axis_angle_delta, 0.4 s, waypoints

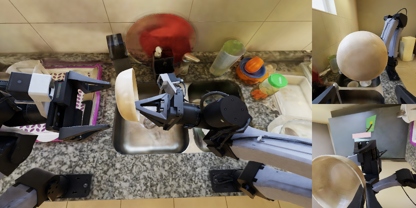R 181 22 416, 12 97 22, -7 23 -97, 4. L 172 93 446, 6 -100 5, -100 -6 -6, 91. Camera 51 -11 710, 42 -2 -91, -3 -100 1

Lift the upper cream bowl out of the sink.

right position: 0.0 -0.1 -0.7; rotation: -0.76 -0.10 -0.64 1.0; gripper: 0.0
left position: 0.1 0.1 -2.4; rotation: 0.33 0.94 0.02 5.1; gripper: 9.2
